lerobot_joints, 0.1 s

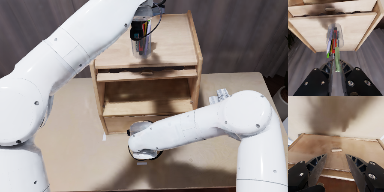R joints 12 -79 -37 -102 -30 13 63, 471 3 134, 61 -8 -79, -3 99 -13, 53. L joints -39 -80 17 -57 12 -41 -65, 626 27 551, 71 1 -70, 0 100 1, 11. Camera 9 -3 983, 58 2 -81, 0 -100 -3
{"right_j1.pos": 12.2, "right_j2.pos": -79.4, "right_j3.pos": -37.2, "right_j4.pos": -102.3, "right_j5.pos": -30.2, "right_j6.pos": 12.9, "right_j7.pos": 63.3, "right_grip.pos": 61, "left_j1.pos": -38.8, "left_j2.pos": -80.3, "left_j3.pos": 16.7, "left_j4.pos": -56.7, "left_j5.pos": 12.2, "left_j6.pos": -40.8, "left_j7.pos": -65.5, "left_grip.pos": 13}

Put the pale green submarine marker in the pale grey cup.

{"right_j1.pos": 10.5, "right_j2.pos": -80.1, "right_j3.pos": -38.1, "right_j4.pos": -99.6, "right_j5.pos": -30.9, "right_j6.pos": 12.3, "right_j7.pos": 61.9, "right_grip.pos": 62, "left_j1.pos": -37.5, "left_j2.pos": -79.7, "left_j3.pos": 18.2, "left_j4.pos": -61.0, "left_j5.pos": 14.0, "left_j6.pos": -38.1, "left_j7.pos": -65.3, "left_grip.pos": 0}
